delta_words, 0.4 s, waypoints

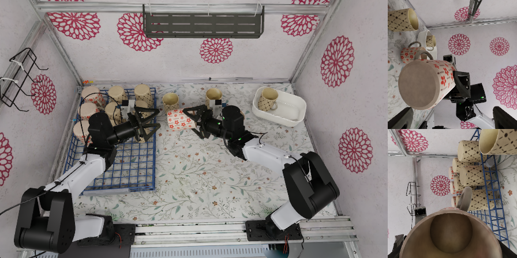R -11 694 475, -85 21 49, 21 98 -6, 81. L -126 651 439, 88 6 48, 9 -99 -4, 91. Camera 913, 1 85 52, 100 -1 0

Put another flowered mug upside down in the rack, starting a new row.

R left 5 up 41 away 15 tipaway 2 cw 3 tipleft 10 close 41 L right 6 tipnear 3 ccw 2 tipright 4 open 1
